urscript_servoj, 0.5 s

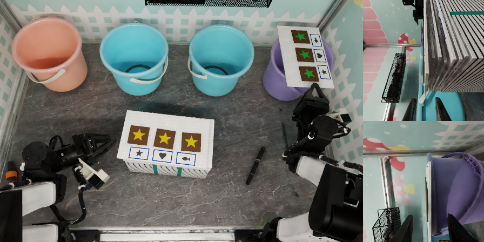R joints -19 94 32 60 -3 92, 425 -439 184, 96 -27 -2, -2 1 -100, 44. L joints 4 84 12 72 70 90, 268 165 159, 41 -91 1, 0 0 -100, 19. Camera 3 -1 873, 42 -4 -91, -1 -100 5
servoj([-0.3332, 1.6348, 0.5500, 1.0548, -0.0443, 1.5974]) # right
rq_move(134) # right
servoj([0.0680, 1.4661, 0.2115, 1.2610, 1.2289, 1.5641]) # left
rq_move(202) # left

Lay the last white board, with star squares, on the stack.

servoj([-0.3228, 1.7031, 0.6050, 1.0881, -0.0323, 1.5979]) # right
rq_move(133) # right
servoj([0.0399, 1.4403, 0.2135, 1.2093, 1.1960, 1.5885]) # left
rq_move(201) # left
